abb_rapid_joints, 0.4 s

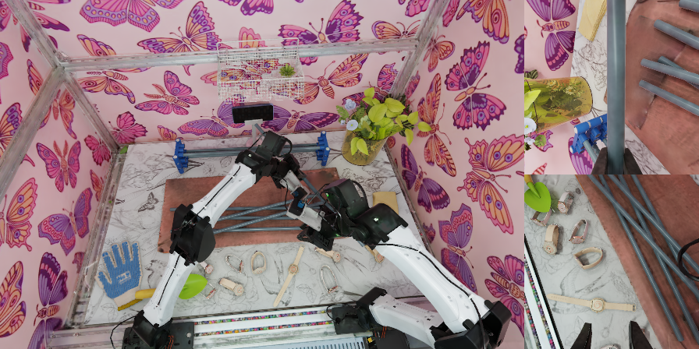R joints 29 62 61 -57 -23 -29, 201 -126 213, 24 57 -78, 90 -43 -4, 29. L joints -41 142 138 -45 29 109, 418 -164 159, 11 -75 -65, -28 61 -74, 12. Camera -97 1 943, 56 -4 -83, -8 -100 -1
T_ROB_R: MoveAbsJ [28.5,61.7,60.5,-57.3,-22.6,-29.2], vmax, fine, tool0;
T_ROB_R: g_MoveTo 29.5;
T_ROB_L: MoveAbsJ [-40.5,142.2,138.2,-45.0,29.1,108.8], vmax, fine, tool0;
T_ROB_L: g_MoveTo 12.2;

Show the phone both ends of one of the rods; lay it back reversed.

T_ROB_R: MoveAbsJ [27.6,63.2,62.1,-59.5,-22.2,-29.9], vmax, fine, tool0;
T_ROB_R: g_MoveTo 30.2;
T_ROB_L: MoveAbsJ [-40.2,142.0,137.7,-45.1,32.0,111.4], vmax, fine, tool0;
T_ROB_L: g_MoveTo 0.0;
